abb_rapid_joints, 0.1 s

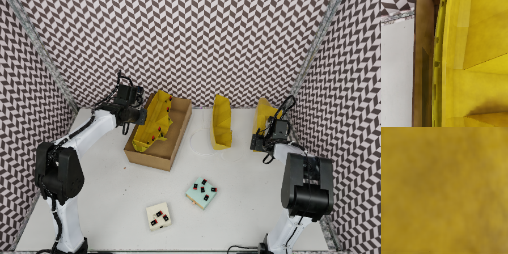R joints -11 103 61 -7 -3 3, 452 -375 78, 64 -6 -77, -18 -98 -7, 84. L joints -17 116 101 -33 -5 0, 529 161 176, 65 -11 -75, -23 -97 -6, 21. Camera -117 -60 870, 64 1 -77, 0 -100 0
T_ROB_R: MoveAbsJ [-10.5,103.1,60.9,-7.3,-3.4,2.7], vmax, fine, tool0;
T_ROB_R: g_MoveTo 84.4;
T_ROB_L: MoveAbsJ [-17.3,115.7,101.0,-33.4,-5.4,0.1], vmax, fine, tool0;
T_ROB_L: g_MoveTo 21.3;

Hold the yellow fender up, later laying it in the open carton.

T_ROB_R: MoveAbsJ [-10.6,101.4,60.0,-6.7,-3.3,2.5], vmax, fine, tool0;
T_ROB_R: g_MoveTo 43.5;
T_ROB_L: g_MoveTo 22.4;
